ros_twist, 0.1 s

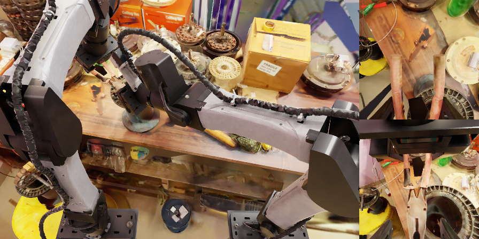R 295 155 231, 56 70 -45, 78 -62 0, 58. L 369 245 243, 27 32 -91, 79 -61 2, 55. Camera -102 11 686, 55 0 -84, 1 -100 1

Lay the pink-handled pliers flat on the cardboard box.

right_twist: {linear: {x: 0.020, y: 0.028, z: -0.024}, angular: {x: 0.00, y: 0.00, z: 0.00}}
right_gripper: {position: 0.058}
left_twist: {linear: {x: 0.000, y: 0.000, z: 0.000}, angular: {x: 0.00, y: 0.00, z: 0.00}}
left_gripper: {position: 0.014}
